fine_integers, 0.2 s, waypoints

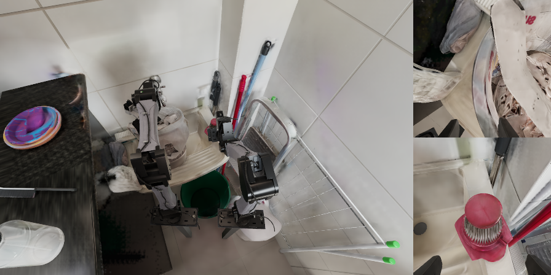R 418 -40 116, 77 18 -61, 23 -97 0, 82. L 311 293 243, 3 43 -90, 85 -48 -20, 38. Camera -150 3 939, 53 1 -85, 3 -100 0
41833,-4036,11621,-27150,-3169,-13255,8204,31124,29347,24311,-23998,-13378,-3373,3827

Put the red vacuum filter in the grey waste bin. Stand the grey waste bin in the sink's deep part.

41829,-3936,11650,-27117,-3105,-13219,8142,31706,29645,24712,-23587,-13291,-3565,3814
